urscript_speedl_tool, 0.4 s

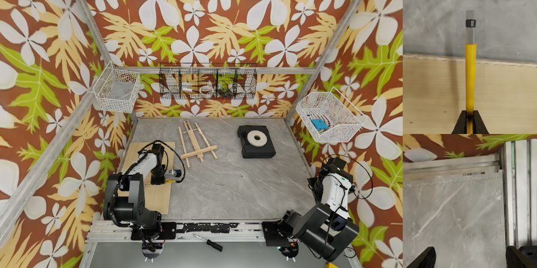R 552 768 264, 33 95 0, -7 2 -100, 74. L -210 831 358, -1 100 -2, 10 -2 -99, 7. Camera 880, 0 77 64, 100 -1 0

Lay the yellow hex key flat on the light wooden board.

speedl(in_tool([0.006, 0.131, 0.021, -0.16, 0.07, 0.42]), a=5) # right
rq_move(38) # right
speedl(in_tool([-0.113, -0.042, 0.022, 0.00, 0.01, 0.03]), a=5) # left
rq_move(255) # left
